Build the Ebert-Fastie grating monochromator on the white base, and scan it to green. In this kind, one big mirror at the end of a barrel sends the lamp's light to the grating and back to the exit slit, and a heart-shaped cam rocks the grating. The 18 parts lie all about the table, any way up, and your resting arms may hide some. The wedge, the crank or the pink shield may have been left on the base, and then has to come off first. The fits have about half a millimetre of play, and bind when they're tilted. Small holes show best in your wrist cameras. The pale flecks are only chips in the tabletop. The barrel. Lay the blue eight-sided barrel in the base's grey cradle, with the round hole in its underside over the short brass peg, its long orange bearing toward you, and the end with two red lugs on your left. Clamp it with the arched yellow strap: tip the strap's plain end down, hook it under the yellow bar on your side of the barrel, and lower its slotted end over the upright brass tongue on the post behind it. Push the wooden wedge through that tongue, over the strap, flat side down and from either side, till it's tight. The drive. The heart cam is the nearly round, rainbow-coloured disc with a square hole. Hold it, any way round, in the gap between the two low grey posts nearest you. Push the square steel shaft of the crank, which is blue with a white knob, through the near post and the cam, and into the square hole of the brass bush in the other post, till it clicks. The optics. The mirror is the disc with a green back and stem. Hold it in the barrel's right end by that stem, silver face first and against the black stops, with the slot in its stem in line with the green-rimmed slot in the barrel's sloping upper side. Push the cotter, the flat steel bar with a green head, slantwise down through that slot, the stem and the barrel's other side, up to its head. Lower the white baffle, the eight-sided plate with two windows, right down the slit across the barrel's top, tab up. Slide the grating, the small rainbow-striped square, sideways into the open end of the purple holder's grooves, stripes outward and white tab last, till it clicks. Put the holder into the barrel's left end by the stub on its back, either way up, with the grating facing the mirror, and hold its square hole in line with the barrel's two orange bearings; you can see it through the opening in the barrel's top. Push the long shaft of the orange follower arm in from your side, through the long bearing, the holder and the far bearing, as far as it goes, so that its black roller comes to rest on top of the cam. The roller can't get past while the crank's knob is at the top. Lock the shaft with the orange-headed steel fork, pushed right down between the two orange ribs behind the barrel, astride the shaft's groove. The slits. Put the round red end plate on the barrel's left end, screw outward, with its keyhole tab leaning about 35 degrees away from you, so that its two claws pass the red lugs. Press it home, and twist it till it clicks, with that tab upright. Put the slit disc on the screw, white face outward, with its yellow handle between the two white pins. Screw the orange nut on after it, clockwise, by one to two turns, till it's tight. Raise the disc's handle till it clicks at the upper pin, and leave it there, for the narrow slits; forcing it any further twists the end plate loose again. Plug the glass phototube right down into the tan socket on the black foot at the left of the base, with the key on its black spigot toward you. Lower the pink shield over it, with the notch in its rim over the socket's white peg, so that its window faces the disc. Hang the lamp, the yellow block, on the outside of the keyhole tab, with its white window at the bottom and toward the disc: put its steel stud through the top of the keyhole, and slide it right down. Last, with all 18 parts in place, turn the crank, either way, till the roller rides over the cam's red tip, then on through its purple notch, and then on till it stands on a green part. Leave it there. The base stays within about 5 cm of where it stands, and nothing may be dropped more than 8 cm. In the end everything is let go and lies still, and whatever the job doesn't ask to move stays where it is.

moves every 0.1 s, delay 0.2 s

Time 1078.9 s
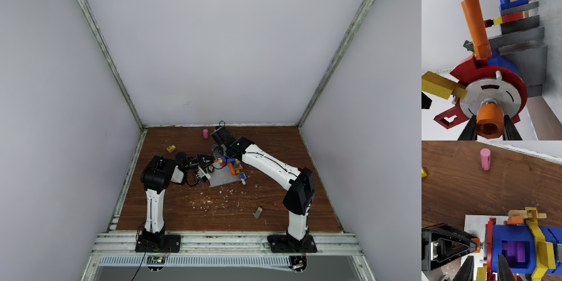C550 R509677380487576563597497524026 L504700382597500525495597522028

R500498502 L505499497516501503490
R500498502 L505499497516501503490
R500498502 L505499498516501503490
R500498502 L505499497516501503490
R500498502 L505499497516501503490
R500498502 L505499497516501503490
R500498501 L505499497516501503490
R500498501 L505499497515501503490
L505499498515501503490
L505499497515501503490
L505499497515501503490
R499505506 L505499498515501503490
R498509509 L505499498515501503490
R498511510 L505499497515501503490
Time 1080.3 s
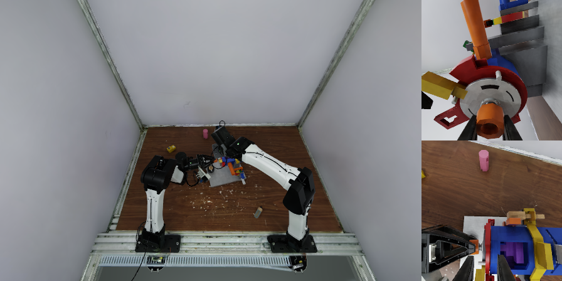C550 R509676381487576564597497524026 L504700382597500525495597523028

R498512508 L505499497515501503490
R497511507 L505499498515501503490
R497511506 L505499498515501503490
R497512505 L505499497515501503490
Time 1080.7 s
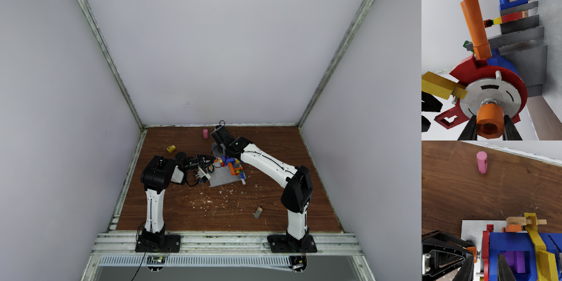C550 R509679384488575565597497522026 L504700382597500525495597523028

R498510504 L505499497515501503490
R497510503 L505499497515501503490
R497511503 L505499497515501503490
R497511502 L505499498515501503490
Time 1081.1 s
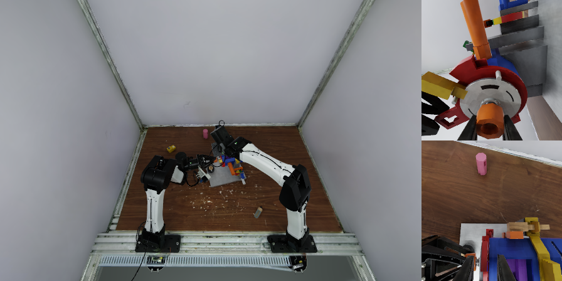C550 R509680387488575565598497522026 L504700382597500525495597523028

R498509501 L505499497515501503490
R498507499 L505499497515501503490
R498506498 L505499497515501503490
R498506497 L505499497515501503490
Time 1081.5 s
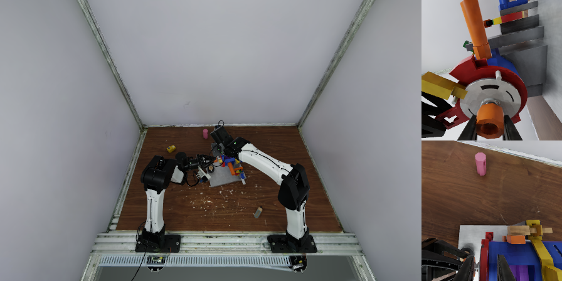C550 R509682388488575565598496522026 L504700382597500525494597523028

R498506497 L505499497515501503490
R498506497 L505499498515501503490
R499506497 L505499497515501503490
R499506497 L505499497515501503490
R498506497 L505499497515501503490
R498506497 L505499497515501503490
R499506497 L505499498515501503490
R499506497 L505499497514501503490
R499506497 L505499497514501503490
R498507497 L505499497514501503490
R499506497 L505499498514501503490
R499506497 L505499497514501503490
R499506497 L505499498514501503490
R499506497 L505499498514501503490
R498506497 L505499497514501503490
R498506497 L505499497514501503490
R499506497 L505499497514501503490
R499506497 L505499497514501503490
R499506497 L505499498514501503490
R499506497 L505499498514501503490
R498506497 L505499497514501503490
R499506497 L505499497514501503490
R499506497 L505499498514501503490
R499506497 L505499497514501503490
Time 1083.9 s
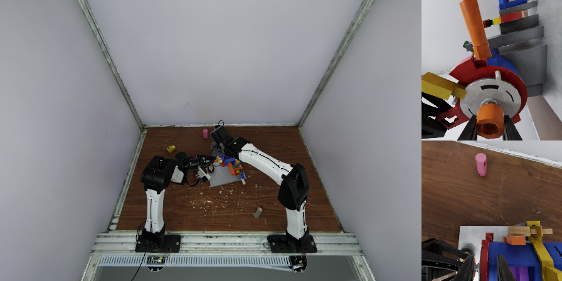C550 R508682388488575565597496522026 L504700382597500525494597524028

R499505498 L505499497514501503490
R499504498 L505499498514501503490
R499504498 L505499498514501503490
R499504498 L505499497514501503490
